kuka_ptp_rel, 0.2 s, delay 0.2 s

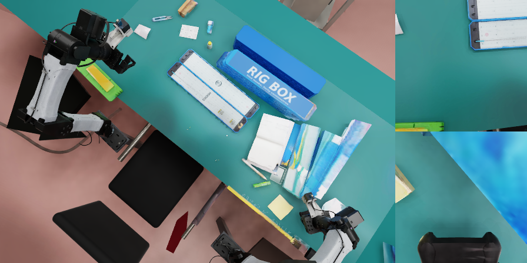R joints -19 112 79 -59 0 -77, 329 -513 36, -4 1 -100, 85 -53 -4, 48. L joints 12 76 98 -84 7 12, 274 437 304, 48 -3 -88, -4 -100 1, 95. Camera 160 -37 1091, 11 11 -99, 68 -73 -1

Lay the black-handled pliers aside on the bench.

R: PTP_REL {A1 0.23, A2 0.49, A3 -0.69, A4 1.08, A5 0.01, A6 0.01}
R: GRIP(38.3)
